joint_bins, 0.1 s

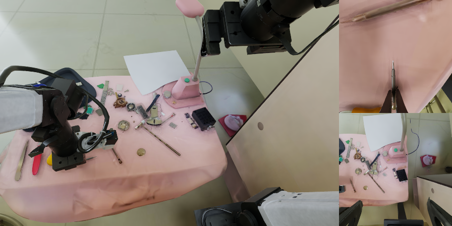R joints 16 78 100 -84 8 14, 277 -173 318, 48 0 -88, 2 -100 1, 92. L joints -15 90 44 -46 0 64, 224 174 16, -2 0 -100, -98 -20 2, 4. Camera -1 12 531, 55 -18 -81, -17 -98 10

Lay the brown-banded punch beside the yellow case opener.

128 128 128 128 128 128 255 128 126 130 125 128 128 0
